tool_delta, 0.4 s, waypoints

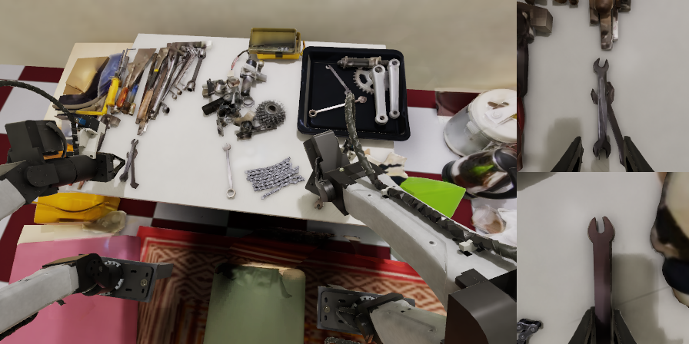R 146 599 166, 16 95 27, 88 -1 -48, 20. L -414 558 228, 7 87 48, 99 -1 -12, 39. Camera 618, -6 94 32, 100 6 0

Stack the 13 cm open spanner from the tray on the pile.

R512499472500500499518 L500500500500500500499
